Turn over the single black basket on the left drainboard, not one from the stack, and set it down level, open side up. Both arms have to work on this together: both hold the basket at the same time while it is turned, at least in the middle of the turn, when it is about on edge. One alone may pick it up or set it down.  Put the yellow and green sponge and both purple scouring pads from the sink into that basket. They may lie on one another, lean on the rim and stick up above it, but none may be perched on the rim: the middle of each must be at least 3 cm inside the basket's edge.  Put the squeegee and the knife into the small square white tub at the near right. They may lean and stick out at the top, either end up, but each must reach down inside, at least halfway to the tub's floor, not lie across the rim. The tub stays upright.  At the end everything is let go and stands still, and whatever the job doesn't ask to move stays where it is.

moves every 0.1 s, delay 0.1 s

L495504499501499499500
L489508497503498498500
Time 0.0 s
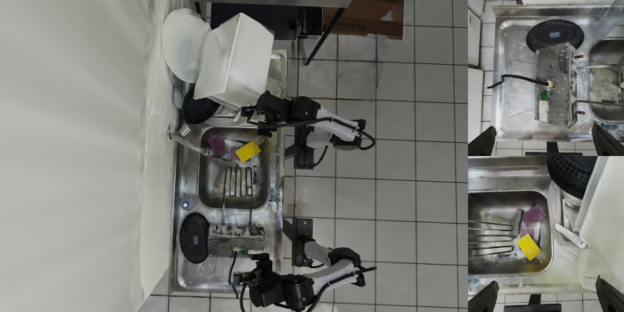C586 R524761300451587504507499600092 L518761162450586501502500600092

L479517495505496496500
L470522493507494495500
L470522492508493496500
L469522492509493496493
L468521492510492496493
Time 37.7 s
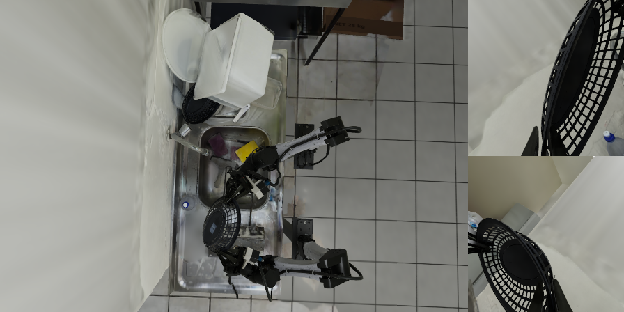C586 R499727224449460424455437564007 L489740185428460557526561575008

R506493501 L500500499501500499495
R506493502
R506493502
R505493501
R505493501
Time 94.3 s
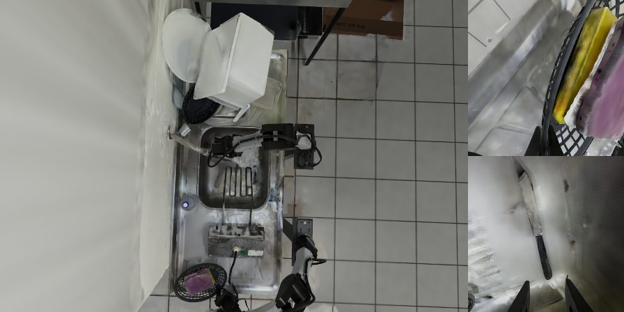C586 R511852289513596524521474594031 L488821125452577542444437554006

R498499500 L500515492501506502496
R498499500 L499514493501504502496
R498499500 L499514495501503502496
L500513495
L500511495
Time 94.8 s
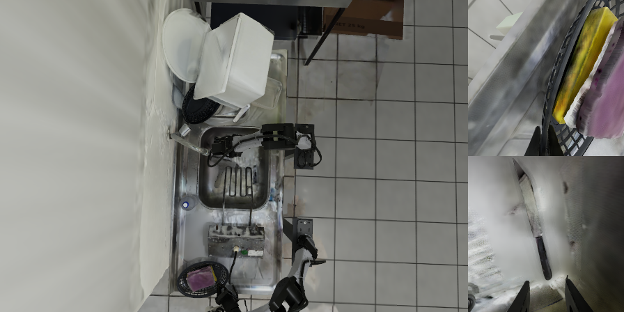C586 R510852289513596524521474594031 L488827124455578544447437557006

L500509496
L502511497
L503514499503500500496
L503516499504500499496
L504517500504500499496
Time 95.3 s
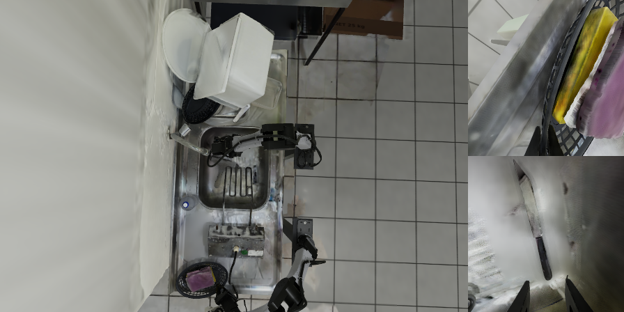C586 R510852289512596524522474594031 L487829123454578544449437558006

L504514500504500499496
L504510499
L504508499
L503507499
L503507500
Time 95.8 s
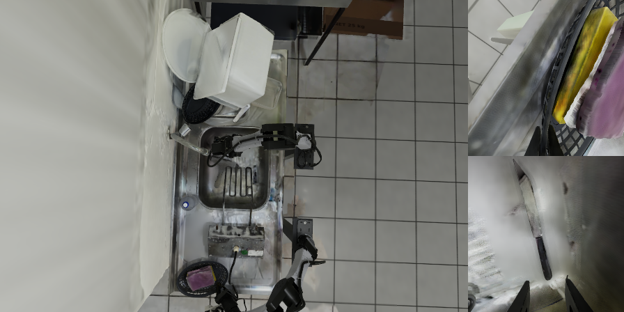C586 R510852289512596524522474594031 L487831123455578544448437558006

L503507500
L503505500
L502503500
L501502501
L501502501
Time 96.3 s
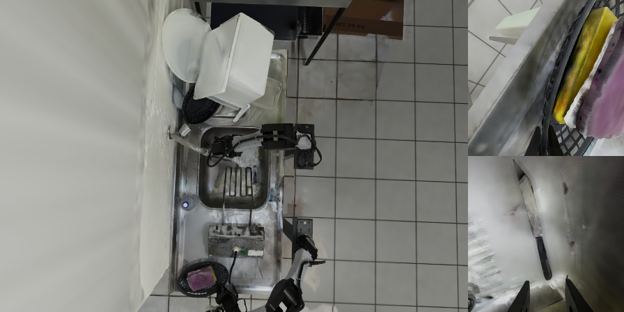C586 R510852289512596524522474594031 L488832123455576546448436556006

L501502501
L501501501
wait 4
R501504500499498500500 L501501500499500500528
R501508500498496500500 L501501500499500500528
R505518500495491500500 L501500499499500500517
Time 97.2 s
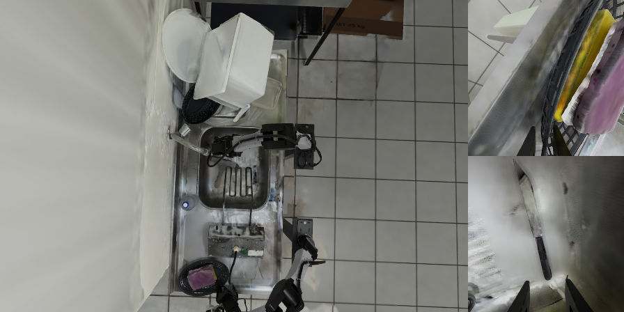C586 R510852289512596524521474594031 L488833123455576547448435556023

R510528500492486500500 L500499499
R518537501492486497500 L502495496
R520538501493487495500 L504491494
R518529499495491495500 L504490493
R515519498497494496500 L506485491
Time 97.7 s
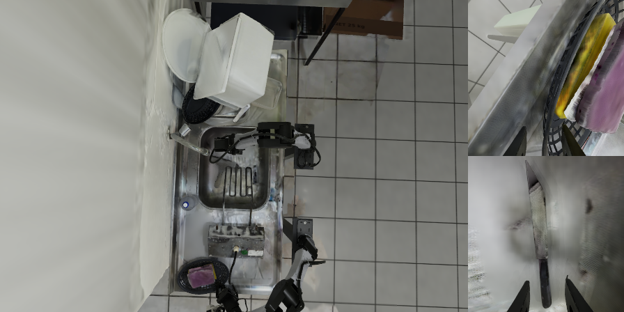C586 R510863291506598519510481598031 L489833123455576547448435556032

R511513498498496497500 L505480489
R510512498498498498500 L504476487497500503500
R511512499498499498500 L500474485496500504500
R511510499 L499474487495500504500
R511509498 L497475489495501504500
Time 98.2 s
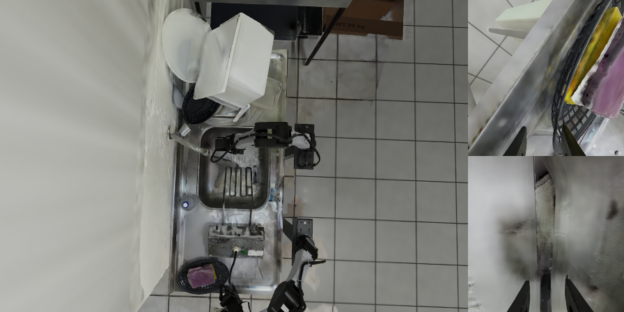C586 R511867291506598518506482598031 L493831121457576548446435553032

R510507498 L498476491495501504500
R511506497 L498475490495501504500
R510505498 L499474489495500504500
R510505498 L498473488495500505500
R510505498 L497475490495500505500
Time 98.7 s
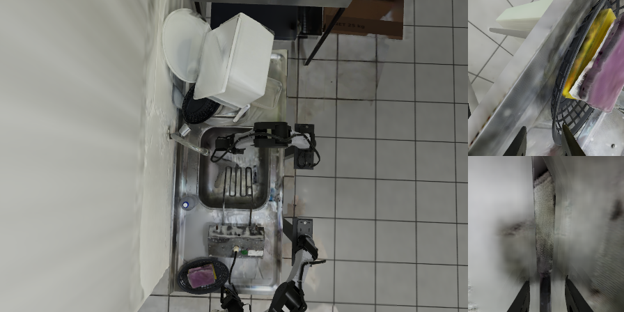C586 R511867291507598518506482598031 L495829119457576549446435553032

R510505498 L496477492495500504500
R510505498 L495478494495500504500
R510505498 L495478494495500504500
R510505498 L495478494495501504500
R510505498 L495479494495500504500
R510505498 L496483495496500504500
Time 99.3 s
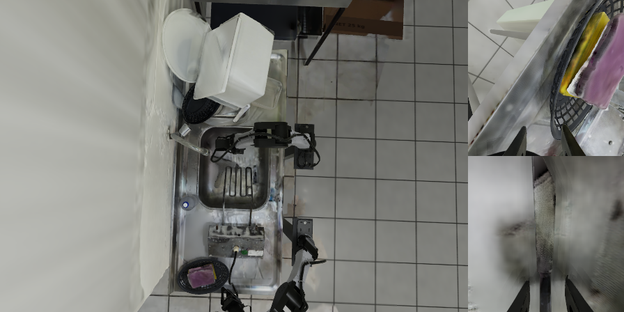C586 R511867291507598518506482598031 L494827118456576548447435554032

R510505498 L498490497498500502500
R510505498 L500498498
R510505498
R510505498 L501503500
R510505498 L501503500
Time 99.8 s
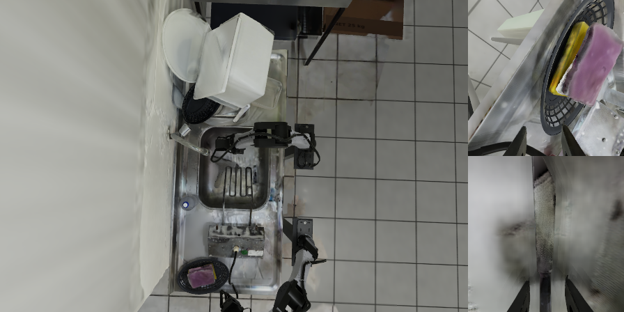C586 R511867291507598518506482598031 L494822117453576545449435556032

R510505498 L501503500
R510505498 L500503500
R510505498 L500502500
R510505498 L500502500
R510505498 L500503500
R510505498 L500503500
R510505498 L500503500
R510505498 L500503500
R510505498 L500503500
R510505498 L500503500
R510505498 L500503500
R510505498 L500503500
R510505498 L500502501
R510505498 L500501501
R510505498
R510503498499500498494 L502495501499500501500
R510502498499500498494 L504490501498500502500
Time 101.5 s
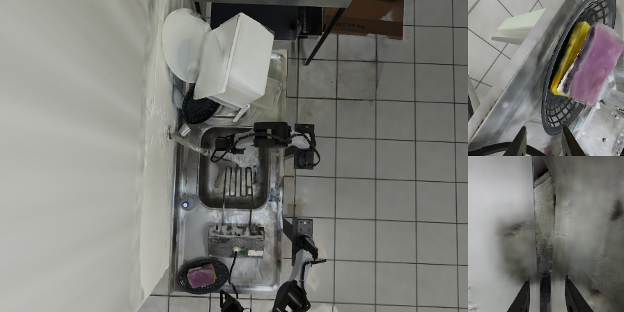C586 R511867291507598518506482598030 L494823117454576546449435556032

R509502498499500498489 L508477502495500505500
R508502498499500498492 L512466503493500507500
R507501499 L511462504492500507500
R507501499499500498492 L509463503492501508500
R507502499499500499492 L509471504493501506500
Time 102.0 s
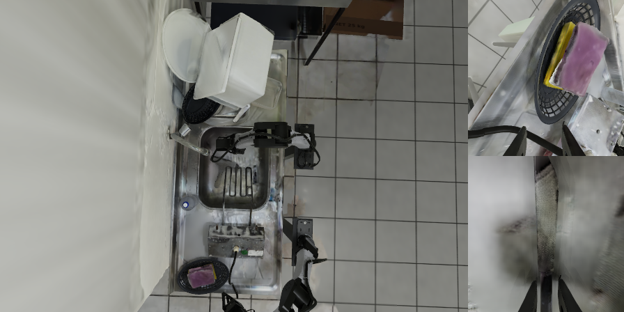C586 R512868291507598517506483598014 L496814117449576541453436560032

R506501499 L511477505495500505500
R506501499 L510479505496500504500
R506501499 L508480505496500504500
R506501500 L507483505496500504500
R506501500500499498488 L508484506497501503500
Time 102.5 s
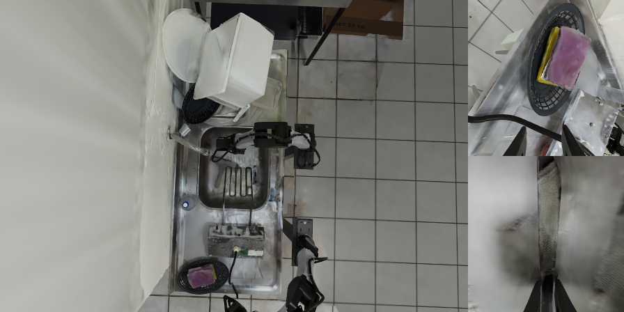C586 R512868291507598517506483598012 L498809117446575538455436563032

R506501500500499498488 L507485505497500503500
R505501500500500499489 L507484505497500504500
R505501500500500499490 L507484505497500504500
R506501500500500498490 L506487505497500503500
R506501500 L505490505498501502500
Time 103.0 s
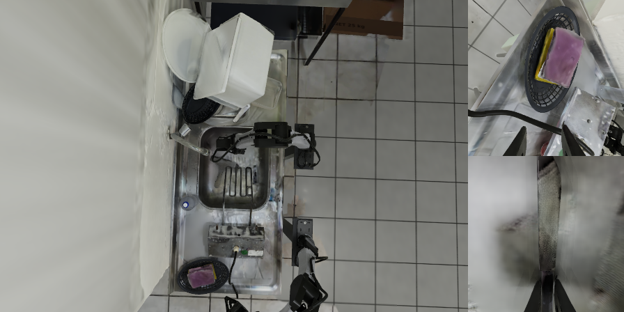C586 R512868291507598517506483598011 L499805117444575536456437564032

R505501500 L504493506
R504501500 L504493506
R504501500 L504493506
R504501500 L504493506
R504501500 L504494505
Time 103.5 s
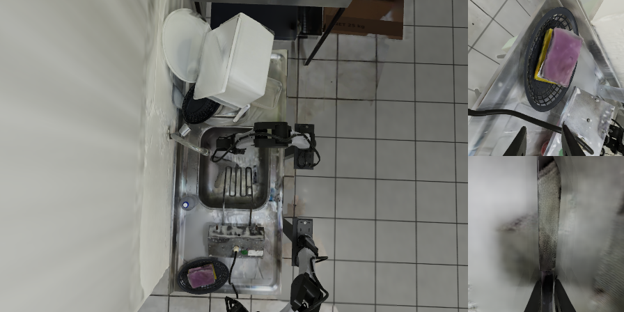C586 R512868291507598517506483598011 L499804117444575535457437565032

R504501500 L502496503
R504501500 L501499502
R504501500
R504501500
R504501500
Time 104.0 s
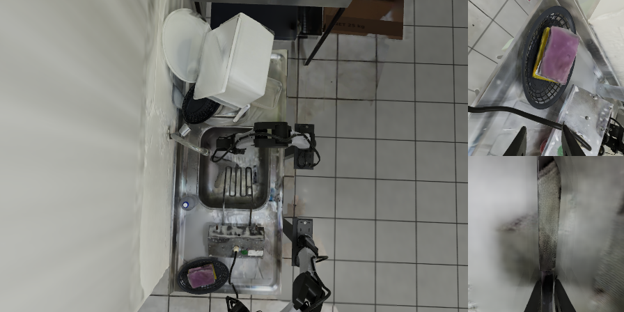C586 R512868291507598517506483598011 L500803118444575535458438566032

R504501500
R504495500
R504488500
R503469500
R498452500
R487434499502501509490
R481425498503502514490
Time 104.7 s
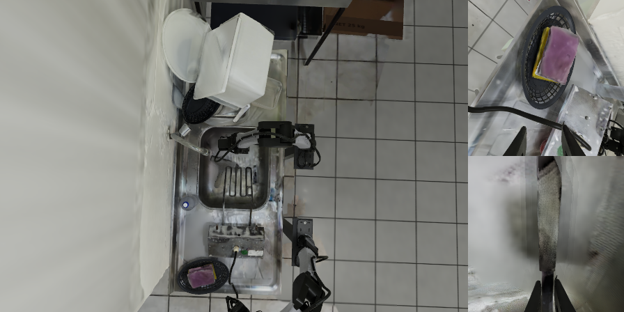C586 R518860291516597516504483598011 L500803118443575535458438566032

R483423497506506519490
R488424497510510522490
R492426496512513524490
R499428497513515524490
R501432501513516524490
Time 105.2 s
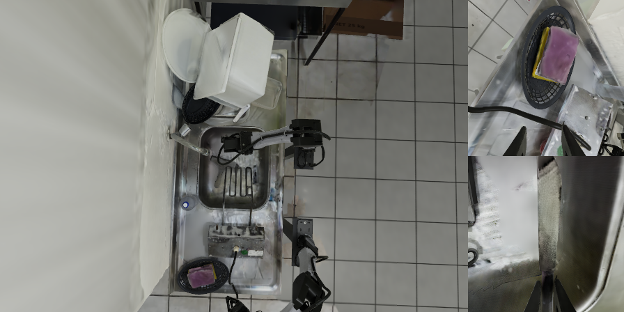C586 R518832289497597522514478597011 L500803118443575535458437566032

R502435503514517525490
R505442508513518526490
R506448512512519526490
R510456518511519526490
R511462522510518527490
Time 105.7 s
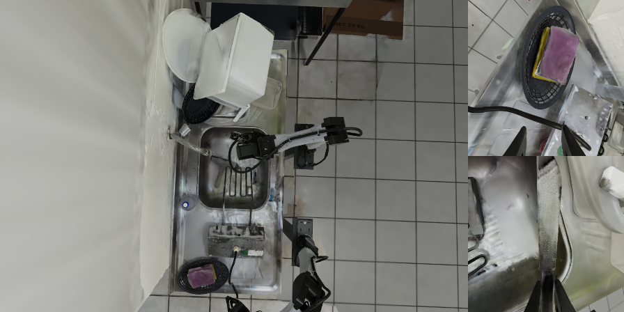C586 R523811290478590537537473589011 L500803118443575535458437566032

R513466524510518527490
R512466524510518527490
R512466524510517527490
R513466525509517528490
R514465525509517528490
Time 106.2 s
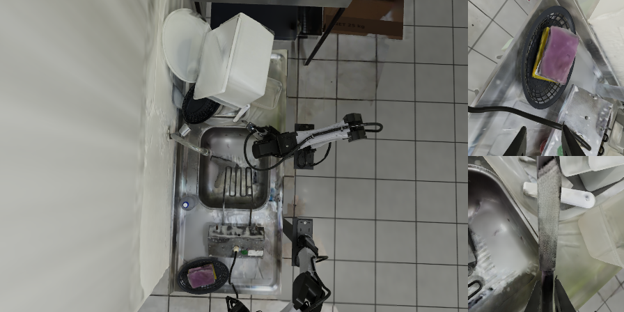C586 R532801299461576552562479576011 L500803118443575535458437566032

R514465525509517528490
R514466525509517528490
R516466525510517528490
R517467528509518527490
R517467532508519527490
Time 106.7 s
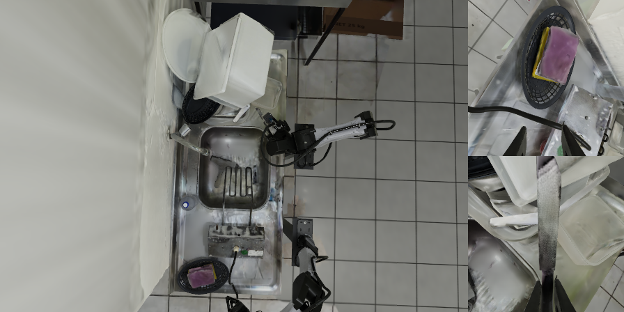C586 R538794307452560564577492564011 L500803118443575535458437566032

R516474539506520524490
R516480545505520519490
R515488540504516512490
R512494537503511506490
R508498537500509505490
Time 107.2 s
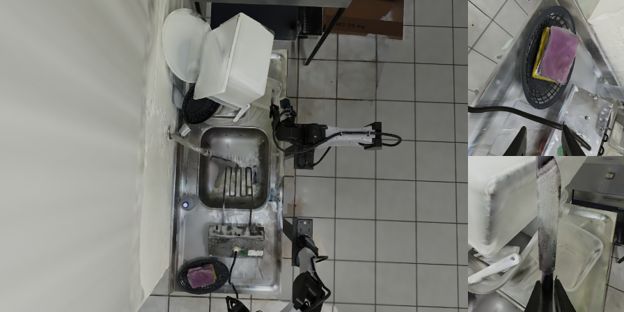C586 R544788323457543579590515541011 L500803118443575535458437566032

R506500533499507503490
R501505531497504502490
R497510532496503502490
R496510525496501501490
R491516517495497500490
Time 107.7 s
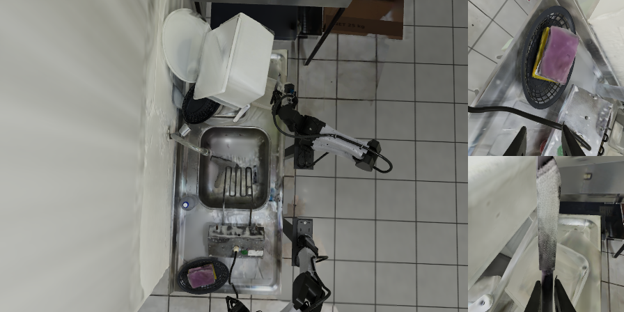C586 R548791339468544584595521525011 L500803118443575535458437566032

R486519514495495500490
R483525512495493499490
R483525508495493498490
R487514504497494499490
R488509504498495500490
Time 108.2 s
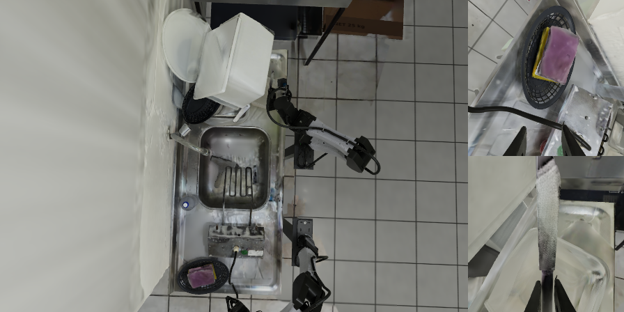C586 R544804344467553578594519528011 L500803118443575535458437566032

R489505506499496501490
R490506506499496500490
R491505505499496500490
R492501504500497501490
R492498504
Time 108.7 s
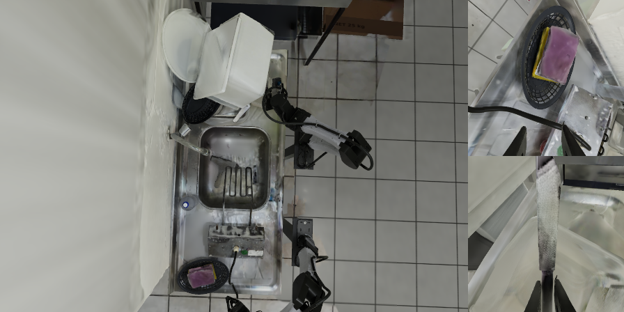C586 R541810346465558574593517531011 L500803118443575535458437566032

R493498505501498501490
R493498505
R493499505500498501490
R494496505
R495494504501499502520
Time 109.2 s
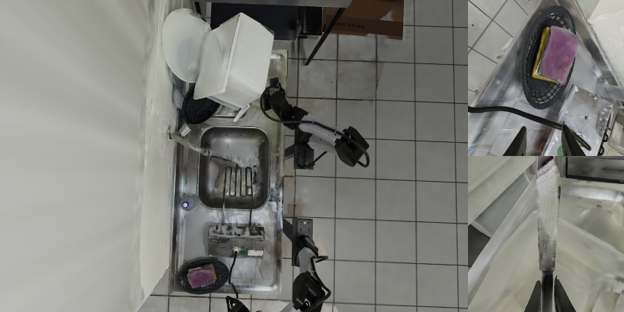C586 R539814346464560571593516533011 L500803118443575535458437566032

R495491504502500503520
R496492504502500502515
R499494504
R499494504
R499494504
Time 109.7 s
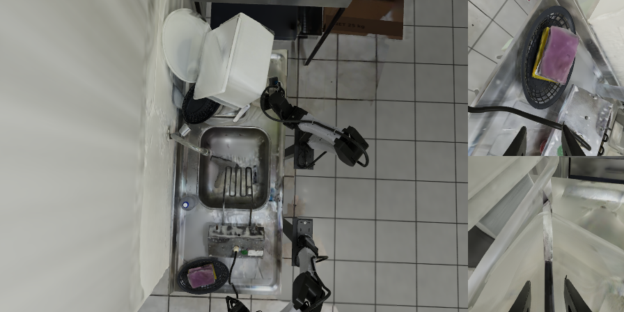C586 R538813346462559571592518535029 L500803118443575535458437566032

R499494503
R499494503
R499494503
R499494503
R499495503
R498495502
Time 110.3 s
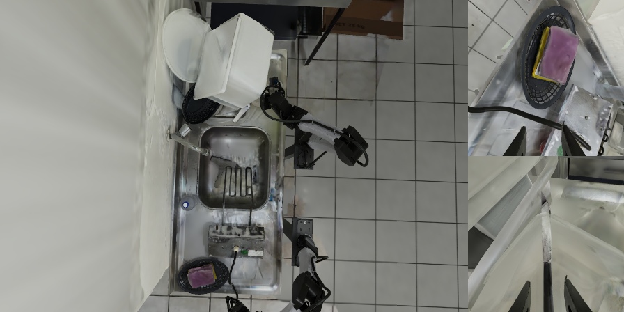C586 R538813347463559571592517534030 L500803118443575535458437566032

R498496501
R498497500
R498498500
R498498500
R499498500
hold
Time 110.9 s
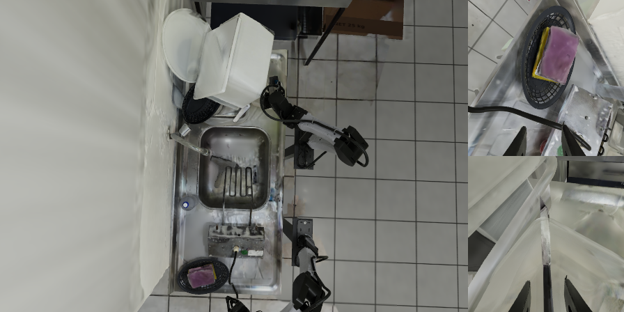C586 R538812348463559572593517534030 L500803118443575535458437566032

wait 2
R501495495
R503490491
R508478484
R508468478
R508462470501496502507
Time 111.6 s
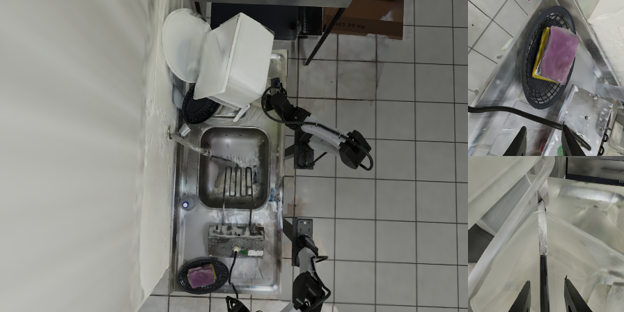C586 R541810343464561571593515535030 L500803118443575535458437566032

R508462466500493500507
R506467464498489499512
R502472464498487498509
R500479468497488498505
R494487465496486497505
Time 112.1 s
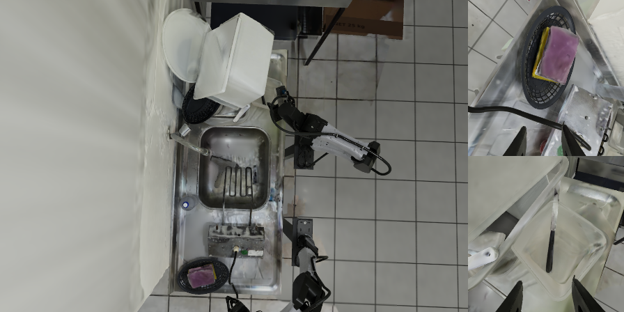C586 R546796328458564564588511547045 L500803118443575535458437566032

R489491462496485496505
R489493467496487497500
R486498470496489497500
R482505469496490495500
R481509468495490494500
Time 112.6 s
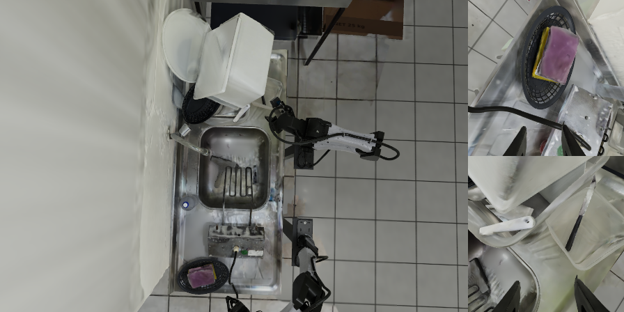C586 R540793312449571548573507568050 L500803118443575535458437566032

R480510469495491494500
R479510469495490495500
R479510468495490495500
R478512467495489494500
R475513465495489495500
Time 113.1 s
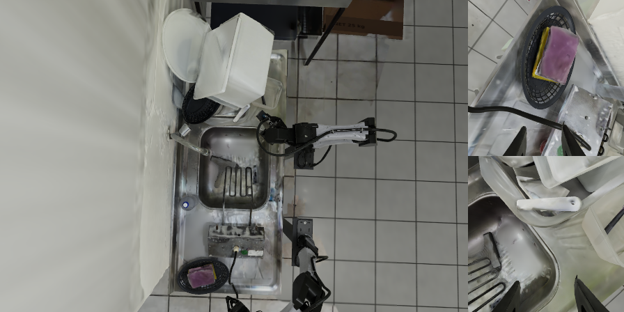C586 R533797300449578537562503579050 L500803118443575535458437566032

R473514464494488495500
R482511474495492497500
R481513476495493497500
R477515474495493498500
R472520470495491496500
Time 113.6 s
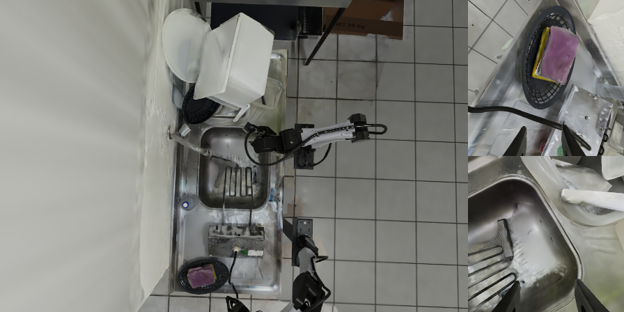C586 R523802289450582527551502586050 L500803118443575535458437566032

R482517477495493496500
R481517479496493496500
R476519478496493497500
R471525475496491496500
R481521481497493496500
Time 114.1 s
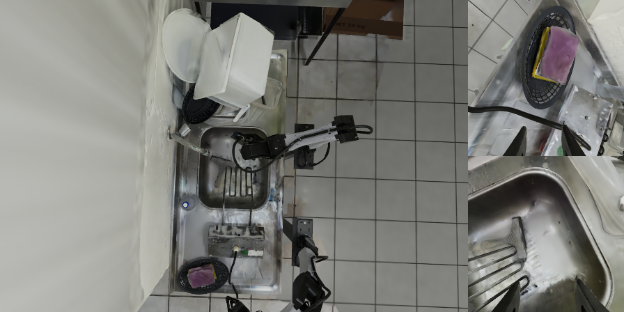C586 R511811281452586519543504590050 L500803118443575535458437566032

R481520481497493496500
R476520478497492497500
R471526476497491496500
R482522480498493496500
R483524482498493496500
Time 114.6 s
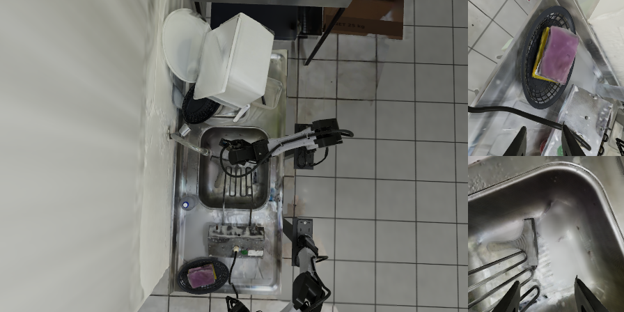C586 R501818275454588515538504593050 L500803118443575535458437566032

R480526482497492497500
R475533482497491496500
R486527486498493496500
R488529489498493496500
R486532492497493497500
